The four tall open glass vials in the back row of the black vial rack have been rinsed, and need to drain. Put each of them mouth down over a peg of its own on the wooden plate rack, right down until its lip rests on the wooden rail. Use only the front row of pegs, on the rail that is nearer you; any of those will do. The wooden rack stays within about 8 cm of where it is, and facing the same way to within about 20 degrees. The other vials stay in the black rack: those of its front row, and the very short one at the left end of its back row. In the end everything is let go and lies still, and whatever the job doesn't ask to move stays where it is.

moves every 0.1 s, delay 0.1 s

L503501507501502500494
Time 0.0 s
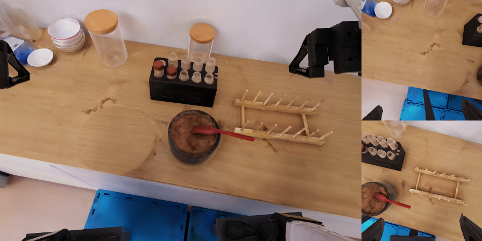C562 R559564309494588547599501511092 L423566301498589546600499506092

L505502515501505500494
L512504528502509500488
L517505538503513499488
L520503540504514499488
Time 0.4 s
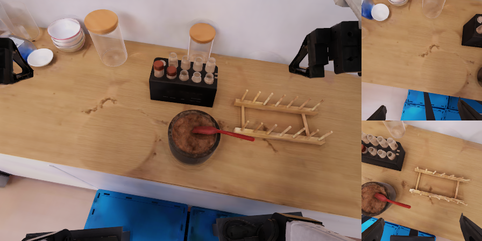C562 R559564309494588547599501511092 L425569307500589546600499501077

L523500540506515499488
L526498540507516499488
L528498540507517498488
L522497529506513498488
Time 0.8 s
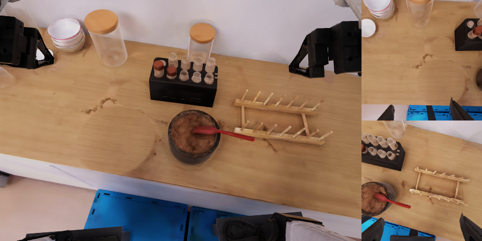C562 R559564309494588547599501511092 L431572319508588548599499487059

L524498528506513498488
L528497531507514499488
L533500536507516499488
L525500527505512498491
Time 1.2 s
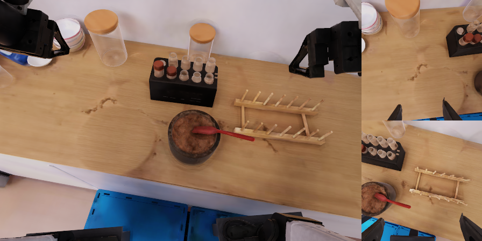C562 R559564309494588547599501511092 L438574328514586549597499475041

L526500525505512498500
L530499528506513498500
L537501533507515498500
L529501524505512498500
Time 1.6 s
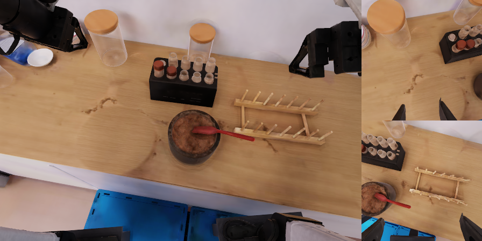C562 R559564309494588547599501511092 L446577337520584550593498464037

L529502522505512498500
L533500525507513498500
L540502529507515497500
L532502521505513498500
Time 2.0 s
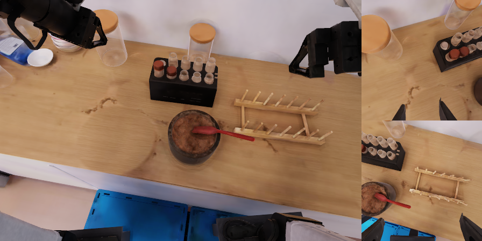C562 R559564309494588547599501511092 L454581344527583550589499454037

L532503519505512498500
L535502521506513497500
L543504523507515497500
L534503517505512497500
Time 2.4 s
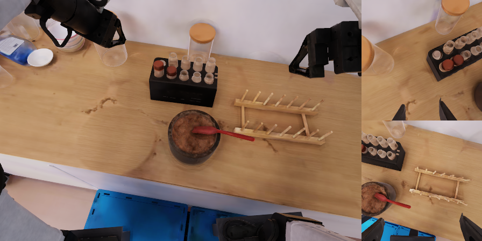C562 R559564309494588547599501511092 L463585349533581549583499445037

L534504515504512497500
L537503517506513497500
L544506520507515497500
L536505513505512497500
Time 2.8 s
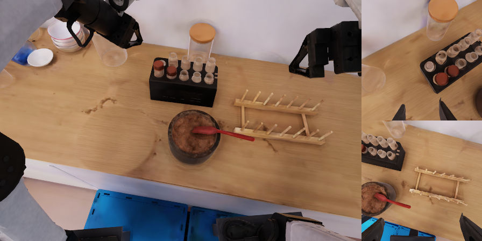C562 R559564309494588547599501511092 L473589354539579547577500436037

L536506511504512497500
L537505512505512497500
L541507513506513497500
L535506510505511497500
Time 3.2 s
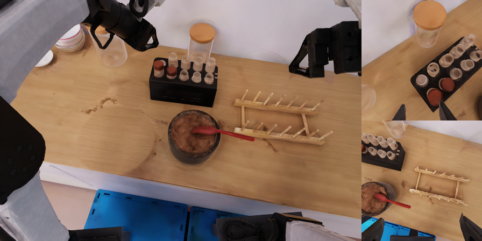C562 R559564309494588547599501511092 L483594357544578545571501429037

L528506508504509497500
L522505508504507497500
L521506508504506497500
L520508506502506498500
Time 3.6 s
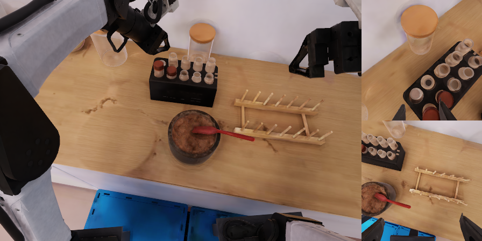C562 R559564309494588547599501511092 L488597360547576545567502426037

L518509503501506498500
L516508503501505498500
L514503503502505498500
L513504502501504498500
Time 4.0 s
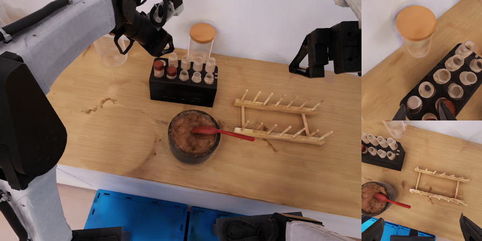C562 R559564309494588547599501511092 L491600360548576544565502424037

L512507502501504498500
L512509503501504498500
L511509501500503499500
L511509499499503499500
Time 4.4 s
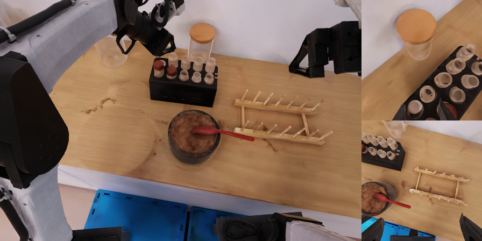C562 R559564309494588547599501511092 L491600362549575545565503424037

L510508498499503499500
L508507499499503499500
L508507499500503499500
L508506499500503499500
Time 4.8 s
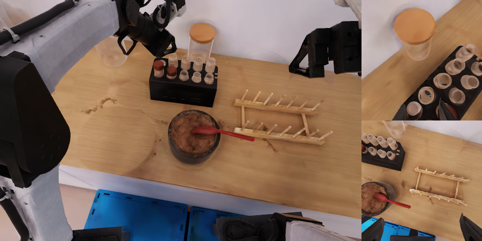C562 R559564309494588547599501511092 L492601362549575544565503424037

L507506498
L505504498
L502503499
hold
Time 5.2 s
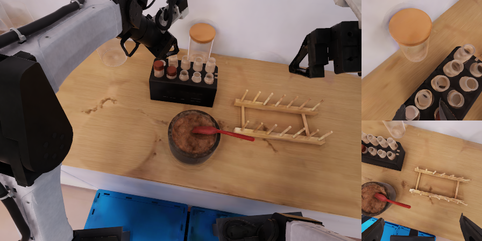C562 R559564309494588547599501511092 L494602361551575543563502422037

hold
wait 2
L499502500499500500500
L498505499
L499511500498500500500
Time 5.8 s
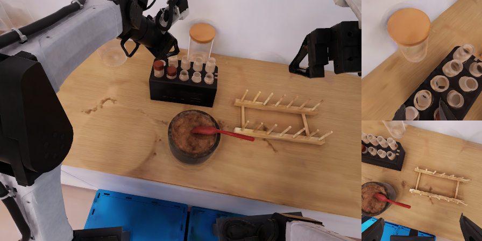C562 R559564309494588547599501511092 L494603361551575542562502422037

L499515500
L499512501
L499511501
L500509502
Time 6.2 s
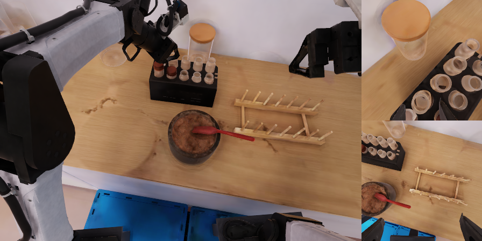C562 R559564309494588547599501511092 L494607361551575541562501422037

L501509503
L501510502
L501508501
L502507501
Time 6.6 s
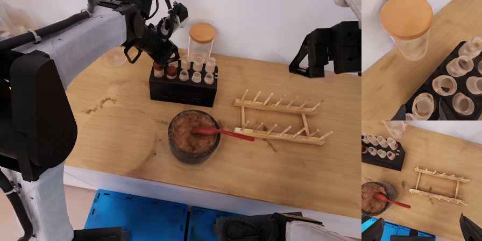C562 R559564309494588547599501511092 L495610362551575541562501422037

L502506502
L502505501
L501504500
hold
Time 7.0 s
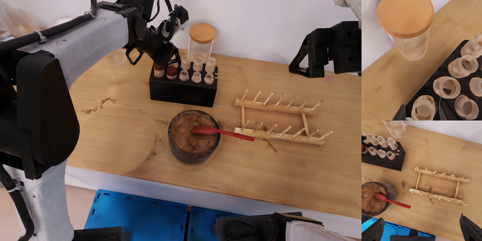C562 R559564309494588547599501511092 L495611362551575541562501421037

hold
hold
R500500500500500500494 L500500500499499500494
R500500500500500500494 L500501500499499500494
R500500500500500500488 L500501500499499500488
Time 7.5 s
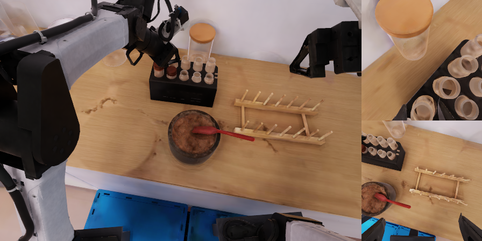C562 R559564309494588547599501511086 L495612362551575541562501421032

R500500500500500500488 L500500500499499500488
R500500500500500500488 L500499500500499500488
R500500500500500500488 L499499501500499501488
R500500500500500500488 L499500501500499501494
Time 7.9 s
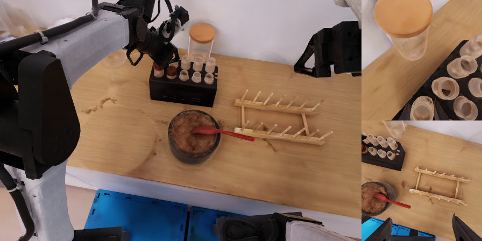C562 R559564309494588547599501511067 L496612362552575541562500422025

R500500500500500500493 L499499501500499501494
L499499501500499501494
L499499501500499501504
L499499501
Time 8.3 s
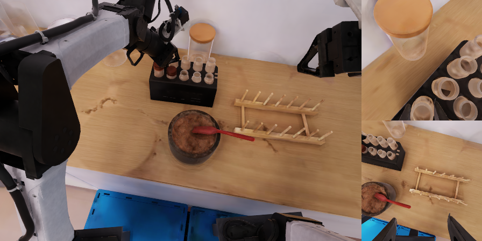C562 R559564309494588547599501511061 L496612362552575541562500422025

L498499501
L498499501
L498499502
R500500502501500501500 L499490504502500500500
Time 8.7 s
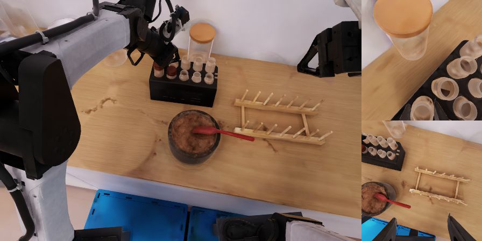C562 R559564309494588547599501511061 L496612362551576541562500422025

R500500505502501502500 L500481507504500499500
R499500513505502504500 L501469506505500498500
R497501519507503506500 L502459504505501498500
R496502522508505509500 L501450502507501497500
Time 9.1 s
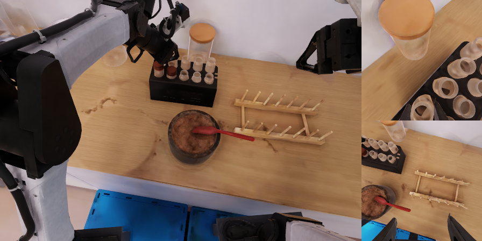C562 R558564313493586551599501511061 L495608362549577541563500422025

R496501522509506511500 L501443501509501496500
R497500522510506513500 L500440497511501496500
R497499521510506513500 L500431495514501495500
R497497519510505514500 L500423492515501493500
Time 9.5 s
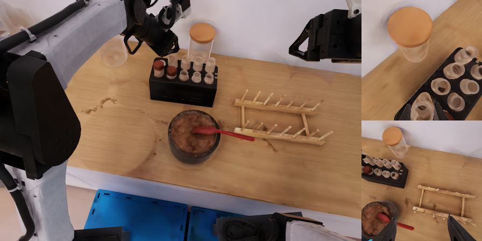C562 R558565322488578561599510507061 L495600362550576543563502423025

R496495518511505514500 L500419489515500492500
R497493517511505514500 L504427487510499488500
R496492515511504514500 L509437486505497484500
R497490513511503514500 L514452485497496480500
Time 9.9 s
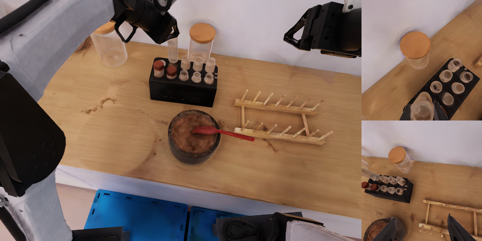C562 R558565331482569570598520505061 L495586360553569550566504425025

R496490512511503514500 L518462485492495477500
R496489511512502514500 L521467484489495476500
R496489510512501514500 L522468484488495475500
R497488508511501514500 L523468483487496475500
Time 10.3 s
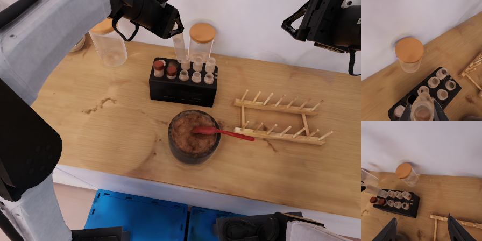C562 R557564337477556579595531506061 L499583358560565546571482432025

R497488507511500515500 L523470482485496476500
R497488505511499514500 L522471482484497476500
R496488503511498514500 L522471482484497476500
R495487501511497514500 L521471483483497477500
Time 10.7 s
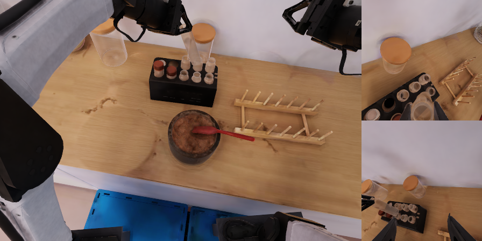C562 R557562342471543586591540511061 L504581356569561540571457444025

R495487500511497514500 L521473482482497478500
R495487497510496514500 L521473482482498478500
R495488495510495514500 L520473483481498479500
R495488492510494513500 L519475482480499479500
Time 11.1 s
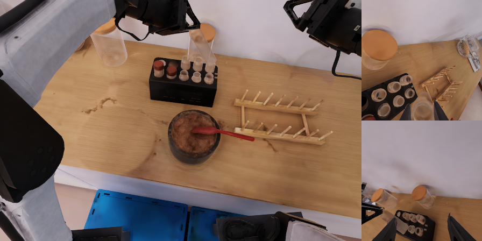C562 R557560344464527589585548520061 L508578353576555534565435459025

R494489490510494513500 L519475482480499480500
R492490487510493512500 L518476482479500480500
R492491485509492512500 L518477482478500481500
R492493482508490511500 L517478482478501482500
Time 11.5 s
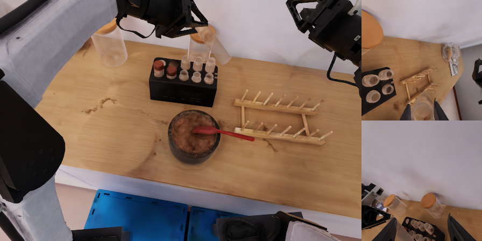C562 R555558343456511589579553532061 L512575349583549527555419479025

R491494480508489510500 L517479482477501483500
R489496475508488509500 L517479482477502483500
R488497472507488508500 L516479483477502483500
R487500468506487507500 L515478482476503484500
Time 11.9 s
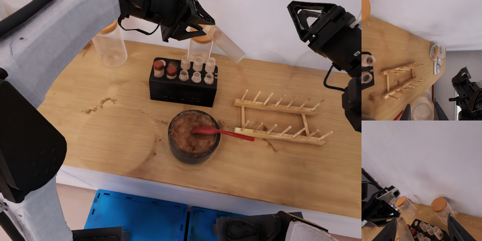C562 R553557338447496585571553546061 L516573346589543519543410501025

R486502466505486506500 L514479481475503485500
R485505466503486505500 L513481482477504487500
R486506469501487504500 L511481484481504488500
R489505473501490503500 L509481486485504490500
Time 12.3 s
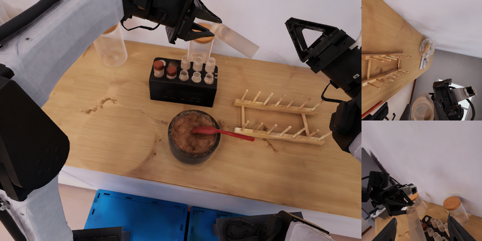C562 R549559328436488576562550560061 L519571342592537510534409524024

R492504479500492502500 L507482487489504491500
R494503482499494501500 L507483488491504492500
R495502485499496501500 L506485489493505493500
R495500486501497500500 L505486489494505494500
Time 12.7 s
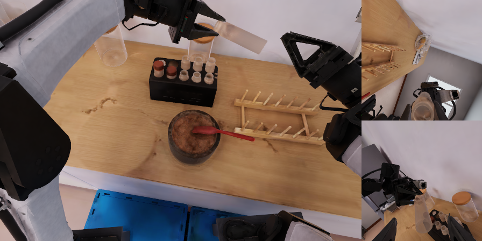C562 R547561323431487571557551564061 L520569341594533507529411535024

R496499487501497500500 L505486490495505494500
R497500488501498500500 L505486490495504494500
R498500489 L505486490496504494500
R498499490501499500500 L504487491497504495500
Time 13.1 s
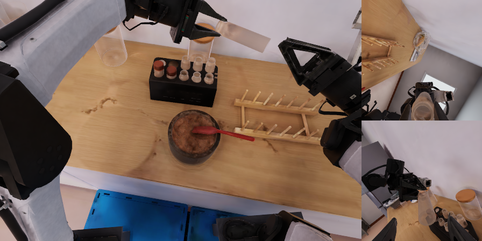C562 R546562321429487569555550567061 L521568340595532504527413540024

R499498491 L503488491498505495500
R500498494 L503488491499505495500
R501497495 L503489492500504496500
R501496496 L503489492500504496500
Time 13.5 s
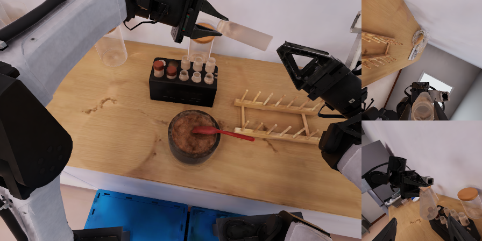C562 R545562319428487568555550568061 L521568339595530503526413543024

R502496496 L502490494501503497500
R502496496 L501491495502503497500
R501497497 L501492497502502498500
L500494498
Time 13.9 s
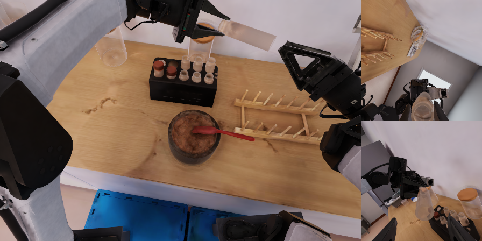C562 R545562318428486568555549568061 L522567338596528500525413542024

L500495499
L500497500
L500497500
L499498500
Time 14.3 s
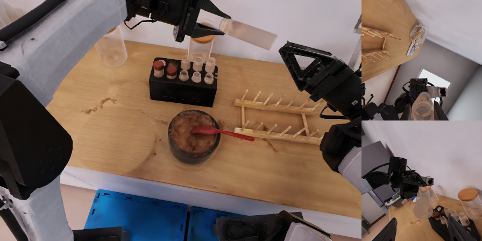C562 R545562318428486568555549567061 L522566338596527499525413542024

hold
hold
R494500505
R489501510
R486501514501502500500
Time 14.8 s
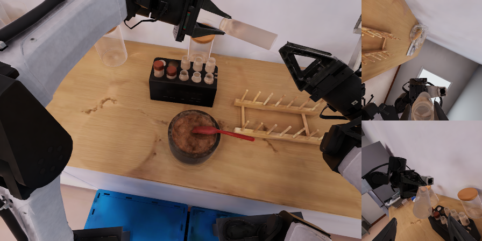C562 R545562319429487569554552566061 L522566338596527499525413541024

R484498514503503498500
R486497514504504498500
R489493513505504497500
R491492512505503497500
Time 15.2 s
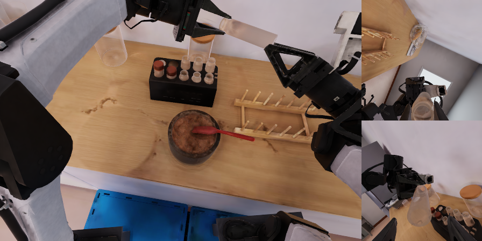C562 R540565322430488570555554565061 L522566338596527499525412541024

R492492511505503497500
R492490510505502497500
R494490509504502498500
R494490509504502498500
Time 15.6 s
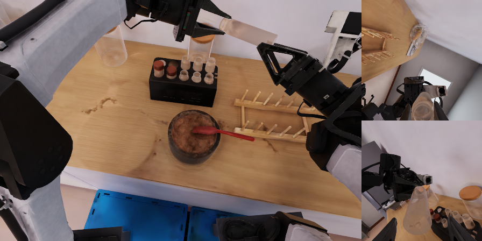C562 R538565324431488571556553564061 L522566338596527499525412541024

R493490509504501498500
R494490508504501498500
R496490507504500498500
R496491506503500498500
